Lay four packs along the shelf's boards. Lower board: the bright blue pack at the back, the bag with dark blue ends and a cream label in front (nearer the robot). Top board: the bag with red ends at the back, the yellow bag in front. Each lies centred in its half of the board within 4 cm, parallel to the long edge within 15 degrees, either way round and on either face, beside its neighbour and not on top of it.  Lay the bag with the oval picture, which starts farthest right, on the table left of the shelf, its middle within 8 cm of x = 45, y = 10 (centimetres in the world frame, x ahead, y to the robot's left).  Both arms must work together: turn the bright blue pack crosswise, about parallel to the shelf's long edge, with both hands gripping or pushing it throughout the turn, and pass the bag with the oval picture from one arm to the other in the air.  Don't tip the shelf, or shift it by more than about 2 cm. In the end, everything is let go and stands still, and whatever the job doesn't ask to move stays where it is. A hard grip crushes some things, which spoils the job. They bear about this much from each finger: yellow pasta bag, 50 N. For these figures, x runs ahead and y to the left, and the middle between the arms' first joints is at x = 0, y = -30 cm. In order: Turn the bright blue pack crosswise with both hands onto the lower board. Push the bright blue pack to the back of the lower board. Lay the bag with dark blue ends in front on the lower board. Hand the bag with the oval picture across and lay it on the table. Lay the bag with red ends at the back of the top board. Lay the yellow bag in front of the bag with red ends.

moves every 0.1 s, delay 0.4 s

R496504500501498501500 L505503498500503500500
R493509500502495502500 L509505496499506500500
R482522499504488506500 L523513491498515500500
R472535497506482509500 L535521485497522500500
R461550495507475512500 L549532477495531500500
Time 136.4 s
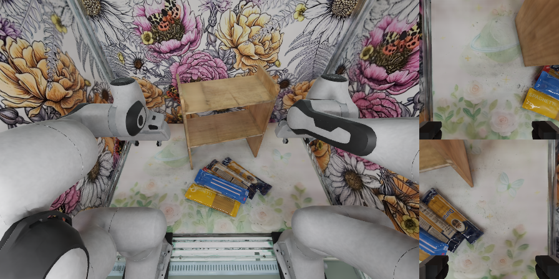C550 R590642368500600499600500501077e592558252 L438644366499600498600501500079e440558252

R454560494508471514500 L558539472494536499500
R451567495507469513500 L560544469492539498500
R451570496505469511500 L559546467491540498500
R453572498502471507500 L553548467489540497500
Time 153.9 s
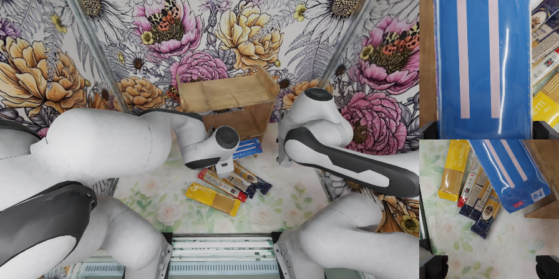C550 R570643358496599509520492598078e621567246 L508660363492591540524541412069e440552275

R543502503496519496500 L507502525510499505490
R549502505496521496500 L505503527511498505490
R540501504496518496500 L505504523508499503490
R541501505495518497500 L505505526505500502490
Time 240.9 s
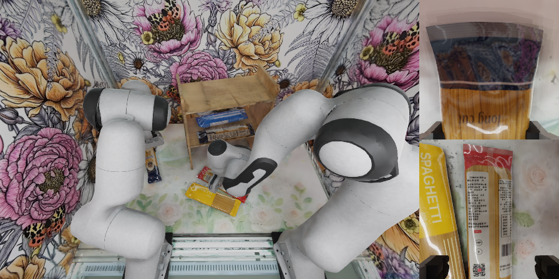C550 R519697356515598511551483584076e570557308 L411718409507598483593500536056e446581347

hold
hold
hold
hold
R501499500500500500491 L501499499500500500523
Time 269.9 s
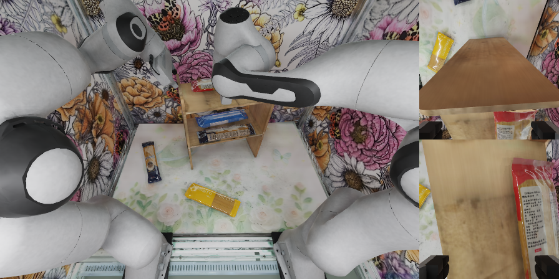C550 R513601401497594535493465593076e591551290 L469594407547588509485498599078e430552283

R504562446500509498500 L460561452506525517500
R502568454499508499500 L460560452507527517500
R501571459499507499500 L459558451507528518500
R499574464498507499500 L459553452507528517500
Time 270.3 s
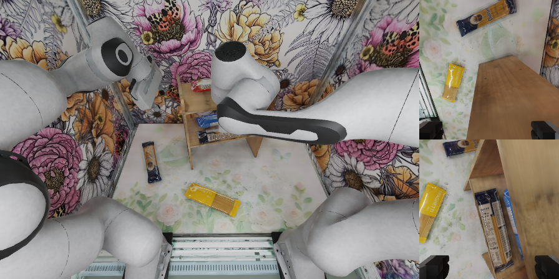C550 R514614376502594534504466594076e600552278 L453610389536593502508495600078e423554269

R498576468497507499500 L461548453507527517500
R495578470496507498500 L466538460507523514500
R492580473495508498500 L471531466506520512500
R488583473494509497500 L479521475506514509500
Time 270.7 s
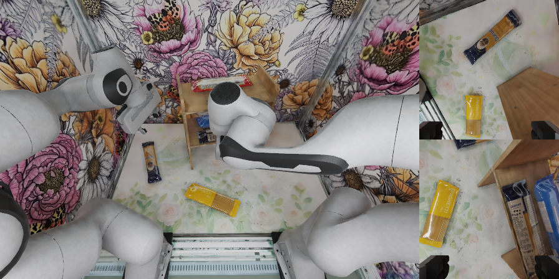C550 R514633361505595532510468594076e602552274 L441628376519598496537496593078e420557260

R486585473493510497500 L484514483505510507500
R485585472493511497500 L489507490505506505500
R485585470492513497500 L491502495505503504500
R486581470492513497500 L492500498504501503500
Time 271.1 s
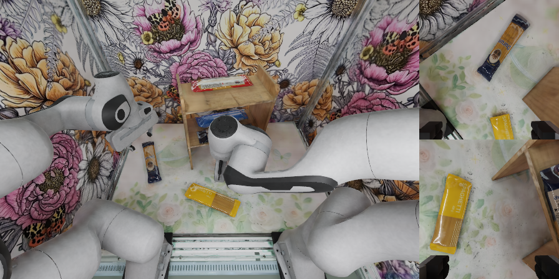C550 R514651352506596529515471594076e599552275 L433640366506600495557500582078e419561252

R487577470493513497500 L493499499504500503500
R488566474494511497500 L493499499504500503500
R489557477494510497500 L493499499504500503500
R490543484496507497500 L493499499504500503500
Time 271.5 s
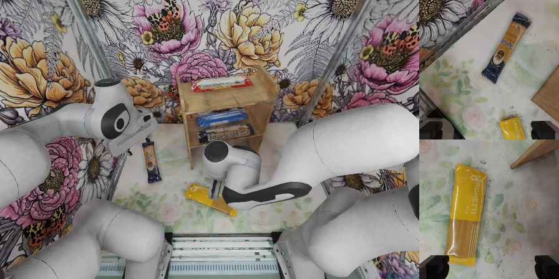C550 R512672343508597522524476594076e588551284 L431643362502600496564501577078e418563247

R490533490497506497500 L493499499504500502500
R490523496498504498500 L493499499504500502500
R491517499499503498500 L494500498503500502500
R492513500 L495500498503500502500
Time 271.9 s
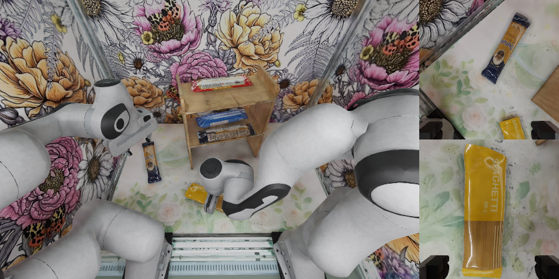C550 R510691333512598515535482592076e574554295 L431643362502600497564501577078e418563247

R493512500 L495500499502500502500
R494512500 L495500499
R494513500 L495499499
R495513499 L495499499
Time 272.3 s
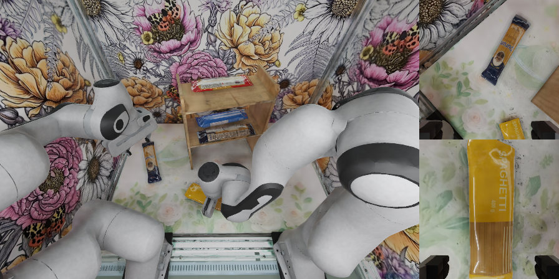C550 R509695332512598512537484591076e570555298 L430643362501600498564501577078e418564246

R495512499 L495499499
R496511500 L495499499
R497510500 L495499499
R497510500 L496500499
R497510500 L498500499
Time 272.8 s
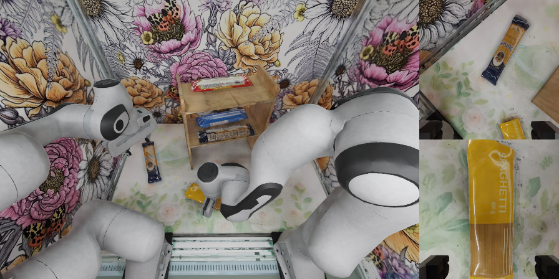C550 R509696332512598513538483591076e569555299 L430643362501600498564501577078e418564246

R497510500
R497510500
R498510500
R498509500
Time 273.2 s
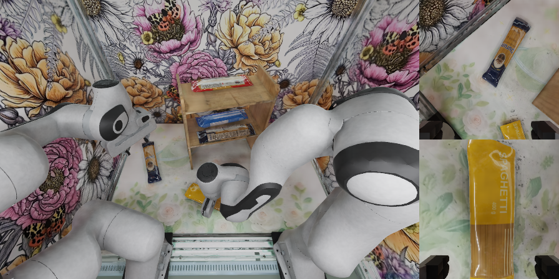C550 R509696331512598513538484591076e569555299 L429643362500600499564501577078e418564246

R499507501
R499505502
R500503502
R500502502
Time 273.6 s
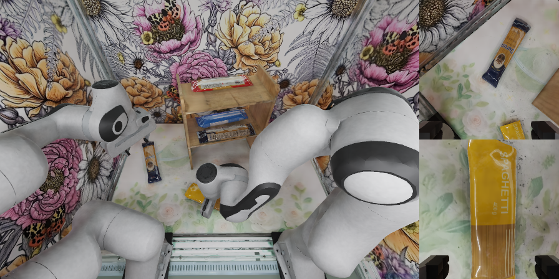C550 R508697331513598512538483591076e568556300 L429643362500600499564500577078e418564245

R501501502
R501501502
R501501501
R501501501
